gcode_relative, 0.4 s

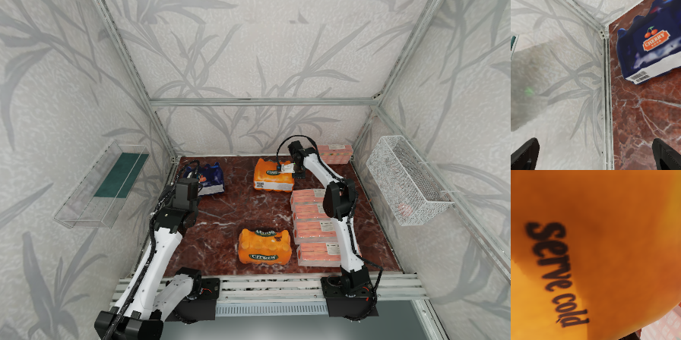R 528 -177 81, 34 -13 -93, 93 -11 35, 33. L 284 356 275, 70 49 -52, 1 -73 -69, 92. Camera -116 57 901, 64 0 -77, -1 -100 -1

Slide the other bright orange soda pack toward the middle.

T1 G91 G1 X-16.2 Y29.3 Z5.1 A0.6 B-2.6 C-12.4 S33.4
T2 G91 G1 X0.0 Y0.0 Z0.0 A0.0 B0.0 C0.0 S92.8
